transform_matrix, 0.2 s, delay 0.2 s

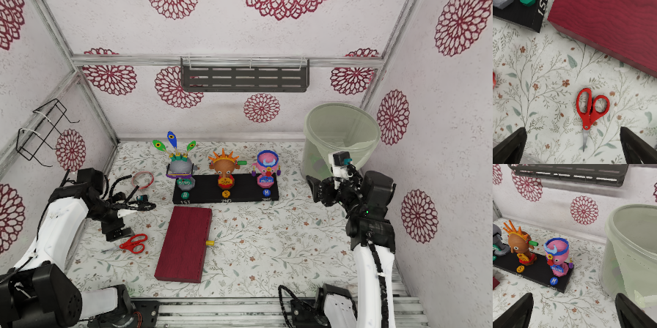R 301 -287 314, 88 34 -31, 37 -93 2, 81. L 247 319 140, 24 -20 -95, -92 -35 -15, 93. Camera -134 -58 887, 64 -1 -77, -1 -100 1
right matrix: 0.287 0.368 0.885 0.301 0.130 -0.930 0.344 -0.287 0.949 0.017 -0.315 0.314; gripper: 0.081
left matrix: 0.304 -0.923 0.235 0.247 -0.913 -0.353 -0.203 0.319 0.270 -0.153 -0.951 0.140; gripper: 0.093

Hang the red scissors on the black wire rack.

right matrix: 0.298 0.393 0.870 0.298 0.130 -0.919 0.371 -0.283 0.946 0.003 -0.326 0.309; gripper: 0.080
left matrix: 0.207 -0.976 0.062 0.227 -0.976 -0.211 -0.058 0.328 0.069 -0.048 -0.996 0.092
